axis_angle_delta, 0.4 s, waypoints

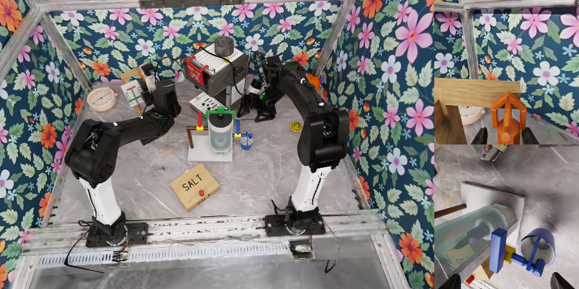R 354 -172 178, 4 48 -88, 4 -88 -48, 73. L 480 197 263, 81 59 0, 59 -81 -1, 29. Camera -188 -35 875, 53 -2 -85, -5 -100 -1

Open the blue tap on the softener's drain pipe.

right position: 1.4 1.4 -4.4; rotation: -0.53 0.43 -0.74 8.3; gripper: 7.4
left gripper: 3.0
